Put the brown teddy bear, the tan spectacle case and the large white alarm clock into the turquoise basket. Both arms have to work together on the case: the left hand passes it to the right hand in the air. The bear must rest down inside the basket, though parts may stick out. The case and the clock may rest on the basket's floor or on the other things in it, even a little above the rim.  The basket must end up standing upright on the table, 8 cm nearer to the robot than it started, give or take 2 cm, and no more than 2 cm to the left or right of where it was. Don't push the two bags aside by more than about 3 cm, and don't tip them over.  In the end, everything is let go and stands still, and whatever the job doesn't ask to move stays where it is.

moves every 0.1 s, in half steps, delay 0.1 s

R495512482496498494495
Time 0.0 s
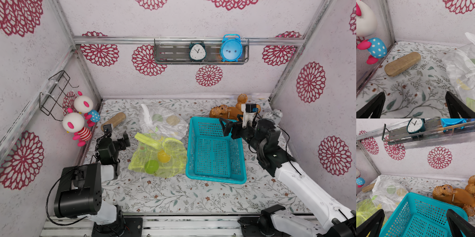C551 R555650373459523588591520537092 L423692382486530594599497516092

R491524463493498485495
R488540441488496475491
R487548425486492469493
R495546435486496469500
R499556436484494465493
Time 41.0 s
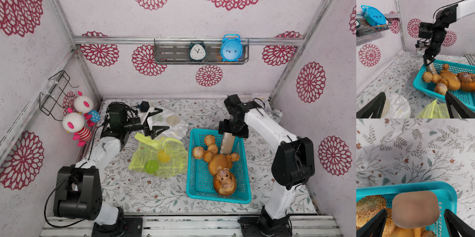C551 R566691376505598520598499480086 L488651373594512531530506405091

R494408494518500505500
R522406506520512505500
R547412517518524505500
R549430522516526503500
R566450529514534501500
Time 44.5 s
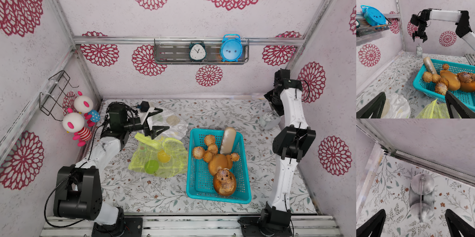C551 R633679414538587532537518409088 L488651373594512531530506405091

R520492505506506498500
R516492501504504498500
R514492501504504498500
R514492501
R514492501
R512492501
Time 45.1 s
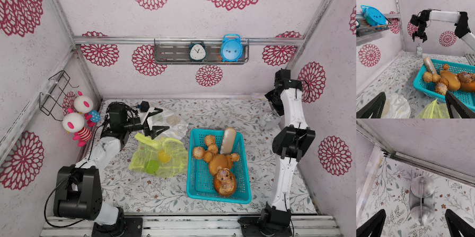C551 R634679414539587532535518408088 L488651373594512531530506405091

R510492503
R504492504
R500494504
R500494504
R500494504
R500494504
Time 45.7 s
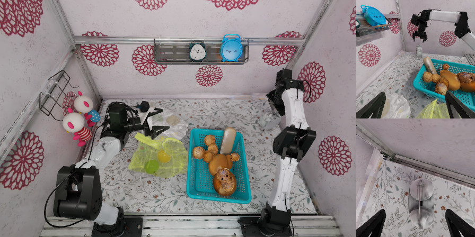C551 R636679414540586532534519408088 L488651373594512531530506405091

R498500502
R498504500
R498508498
R498508498
R498508498
R498508498
R500508498
R500506498
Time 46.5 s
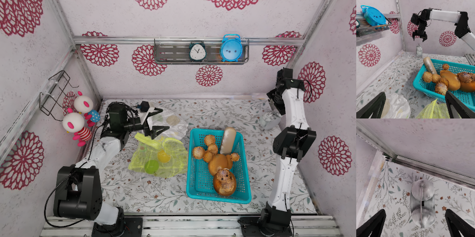C551 R636678414540585533534520408088 L488651373594512531530506405091

hold
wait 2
R498524500496500502500
R498544500492502501500
R498560500490504503500
R500562504490504503500
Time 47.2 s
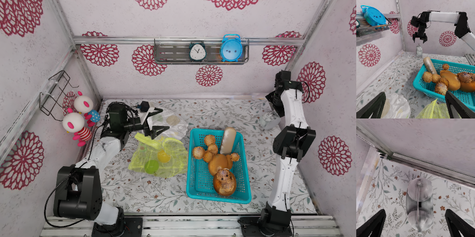C551 R636683413539587529534516407088 L488651373594512531530506405091

R502564504490504503500
R500566504488502503500
R500558502490502501500
R500550500490502501500
R500536500494502502500
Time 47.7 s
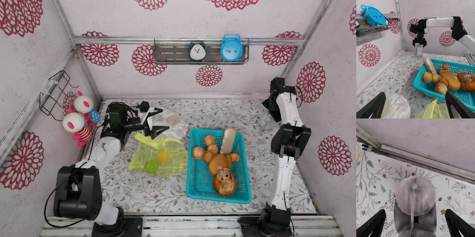C551 R636696413537590521532509406088 L488651373594512531530506405091

R498526502496500500500
R498512502
R498504502
hold
R498496502
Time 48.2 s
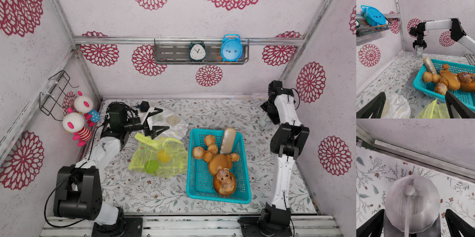C551 R636701413537591519532507405088 L488651373594512531530506405091

R498496502
R498496500
R498496500500500500460
R498496502500500500460
R498496502500500500460
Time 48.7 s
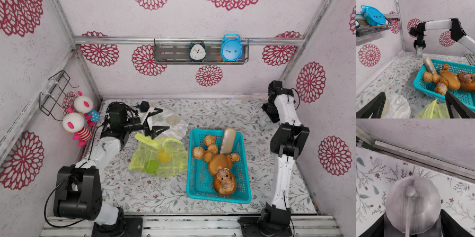C551 R636701413537591519532507405065 L488651373594512531530506405091

R498496500500500500460
R494484498500500500460
R492474493502500500460
R487450489506500498490
R483428487510500499490
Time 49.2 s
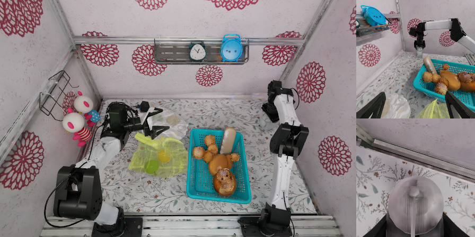C551 R636701413537591518532505405062 L488651373594512531530506405091

R479390480516500497490
R477354480526500496490
R485360489528500496490
R489348491534502494490
R490350493535502492490
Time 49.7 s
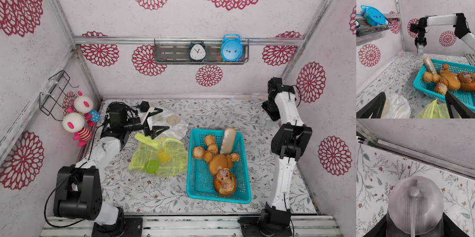C551 R632691409538590520532508406062 L488651373594512531530506405091

R491364489532502494490
R489370489530500494490
R495394492527500494490
R500416496522502496490
R502434498518502495490
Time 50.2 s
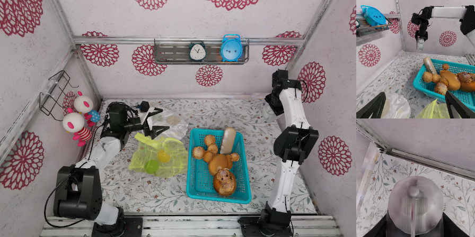C551 R629676408539587529533517407062 L488651373594512531530506405091

R504442500516502495490
R504442502516502495490
R504442502518502495490
R504442502518502495490
R504448502516500495490
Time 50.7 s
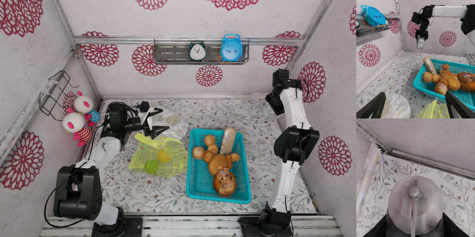C551 R629674407539586531532519407062 L488651373594512531530506405091

R506466504510500497490
R506492506
R504514506
R504516506
R504516506
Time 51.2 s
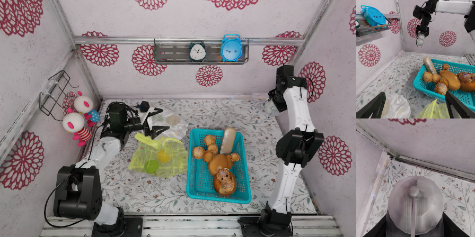C551 R629667407541584536532524408062 L488651373594512531530506405091

R504516506
R502516506
R502516504
R500514502
R500506500
hold
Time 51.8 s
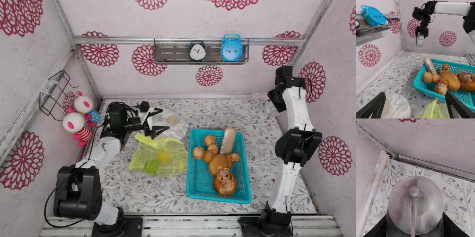C551 R630669408541584535532523408062 L488651373594512531530506405091

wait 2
R481496485498496500490
R464494469496492500490
R445488450494488500490
R428466437498484500490
R430442443506484498490
R432436443512484499490
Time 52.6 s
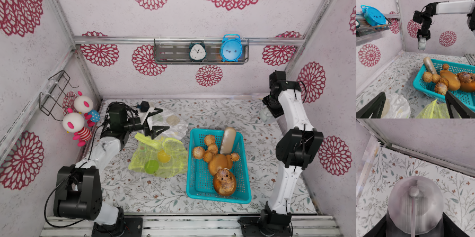C551 R622673401538587530537515408062 L488651373594512531530506405091

R434448441510484499490
R432466435506484500490
R449476454504488500490
R449476454506486500490
R445476450508484501490
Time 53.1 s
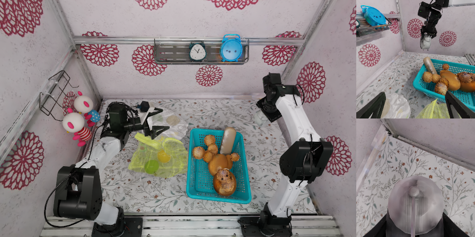C551 R610667392535586536546518413062 L488651373594512531530506405091

R435476433506480500490
R446472448508484501490
R445470452512482501490
R445476450512482501490
R436484437510478503490
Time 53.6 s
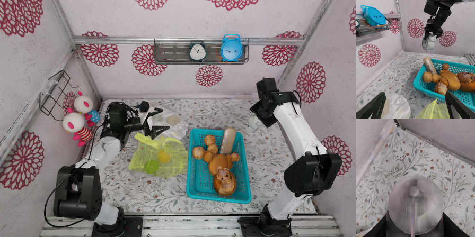C551 R599664383532585542556520419062 L488651373594512531530506405091

R449482452508482503490
R449480454512480503490
R443486452512478503490
R434492437510474503490
R445490452510478505490
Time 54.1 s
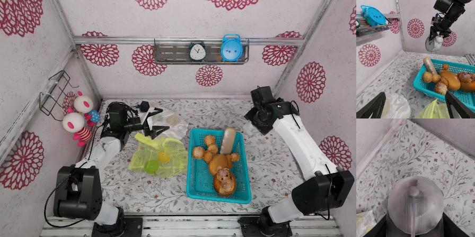C551 R588662373525583550566522428062 L488651373594512531530506405091

R449488454512478505490
R445494454512476505490
R434500441510472505490
R447498456510478505490
R451498458510478507490
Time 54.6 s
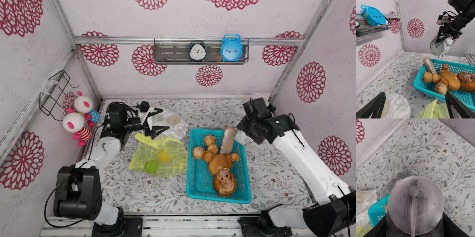C551 R574660361514581557579526444062 L488651373594512531530506405091

R447502456510474507490
R440508448510470507490
R430506443510464507490
R430502443511464509490
R435504451509468509490
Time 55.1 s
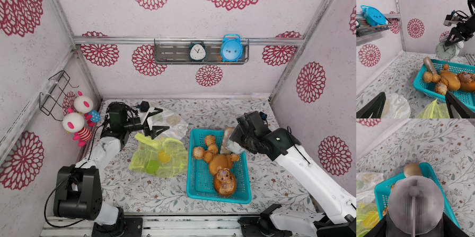C551 R565661353503579562586529459062 L488651373594512531530506405091

R433506449509466511490
R432506447507464511490
R437506451507468511490
R435504451505466510490
R431506449505464510490
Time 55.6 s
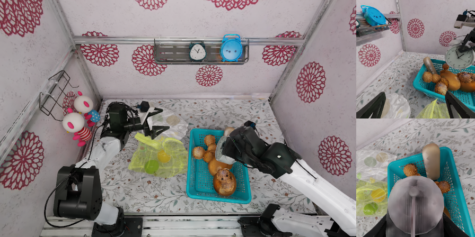C551 R551662341486576563593532482062 L488651373594512531530506405091

R437508451505466508490
R433514449503466508490
R433518449502466506490
R435520451500468504490
R446542464496476498490
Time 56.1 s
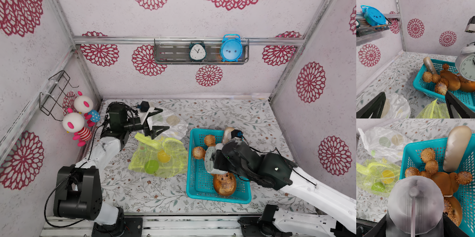C551 R539665331471575559594533505062 L488651373594512531530506405091

R456566477493482491490
R465578487489486487490
R474588494487492483490
R480586499487494483490
R484564499491496489490
